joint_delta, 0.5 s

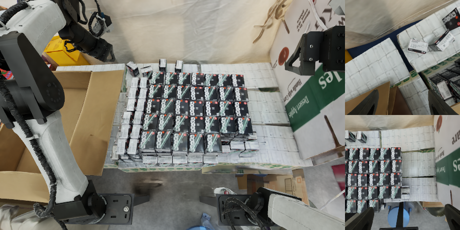R joints -13 77 98 -84 -6 -11, 275 -278 392, 46 -1 -89, -2 -100 0, 94. L joints 9 132 118 -58 14 35, 524 272 177, 34 -19 -92, -48 -88 1, 67. Camera 44 3 642, 43 1 -90, 1 -100 -1

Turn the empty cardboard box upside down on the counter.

L580407400553518511495
